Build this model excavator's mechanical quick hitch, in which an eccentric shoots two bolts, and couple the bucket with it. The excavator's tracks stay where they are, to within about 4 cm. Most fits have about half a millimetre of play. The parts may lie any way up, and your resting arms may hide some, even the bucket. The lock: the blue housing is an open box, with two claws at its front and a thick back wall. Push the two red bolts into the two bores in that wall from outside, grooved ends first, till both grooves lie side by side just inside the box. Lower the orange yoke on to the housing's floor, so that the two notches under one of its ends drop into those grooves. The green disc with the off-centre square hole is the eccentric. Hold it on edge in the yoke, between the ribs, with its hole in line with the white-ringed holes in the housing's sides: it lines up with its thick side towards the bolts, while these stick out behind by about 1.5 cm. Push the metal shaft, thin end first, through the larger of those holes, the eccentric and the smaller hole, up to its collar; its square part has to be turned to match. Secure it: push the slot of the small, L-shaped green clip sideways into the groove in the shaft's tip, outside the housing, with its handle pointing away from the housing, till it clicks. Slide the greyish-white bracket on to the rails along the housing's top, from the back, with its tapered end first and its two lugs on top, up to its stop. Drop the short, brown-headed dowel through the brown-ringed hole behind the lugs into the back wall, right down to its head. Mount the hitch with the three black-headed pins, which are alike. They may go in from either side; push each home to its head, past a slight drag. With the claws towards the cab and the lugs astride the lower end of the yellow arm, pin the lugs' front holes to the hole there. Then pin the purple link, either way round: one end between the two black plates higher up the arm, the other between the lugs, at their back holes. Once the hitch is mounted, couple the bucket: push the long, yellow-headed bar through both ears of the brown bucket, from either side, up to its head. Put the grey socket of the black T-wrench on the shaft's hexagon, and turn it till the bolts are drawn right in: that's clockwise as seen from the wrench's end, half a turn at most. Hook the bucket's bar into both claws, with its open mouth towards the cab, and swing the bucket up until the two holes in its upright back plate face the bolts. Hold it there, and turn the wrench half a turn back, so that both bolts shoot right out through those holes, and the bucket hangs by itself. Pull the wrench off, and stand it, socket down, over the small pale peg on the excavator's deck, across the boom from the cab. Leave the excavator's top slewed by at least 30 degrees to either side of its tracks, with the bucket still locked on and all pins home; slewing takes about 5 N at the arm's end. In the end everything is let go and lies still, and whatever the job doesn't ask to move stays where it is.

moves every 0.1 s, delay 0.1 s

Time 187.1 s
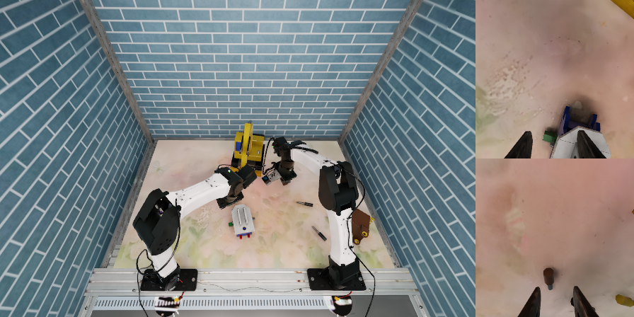C550 R557705390507599508456496590034 L490689354484594531589499546045

R515500497499498488500
R513500496499498489500
R512500496499498490500
R510500495498498491500
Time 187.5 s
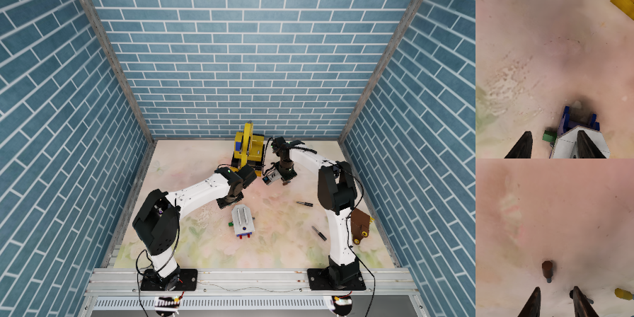C550 R559705391514599511455497589034 L490689354485594531589499546045

R509500495498498493500
R508500494497498494500
R507500493497498495500
R507500493497499495500
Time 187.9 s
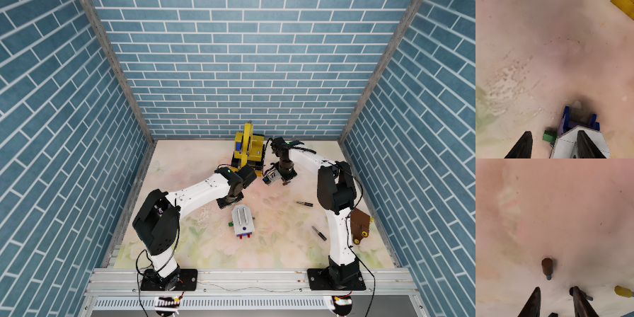C550 R560705391516598511455497589034 L490689354485594531589499546045

R507500493497499495500
R506500494497499496500
R504500495498499497500
R502500497
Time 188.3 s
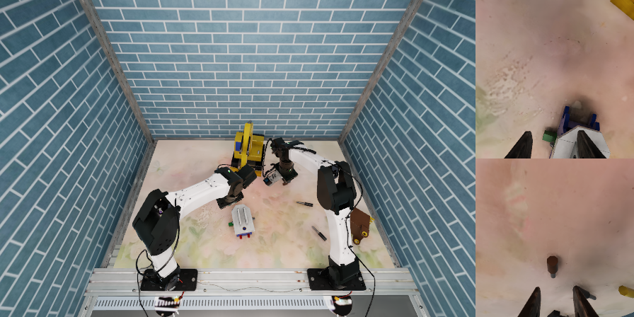C550 R561705390519598510454500589034 L490689354485594531589499546045

hold
hold
hold
hold
